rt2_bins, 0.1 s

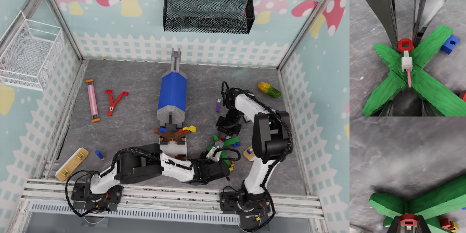R 270 -221 41, -26 13 -96, -39 -92 -1, 19. L 197 -187 15, 73 -38 -57, -46 -89 0, 31. Camera -145 -12 944, 49 2 -87, 6 -100 1

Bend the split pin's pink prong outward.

0 126 129 128 128 128 128 255 128 128 128 128 128 128 172
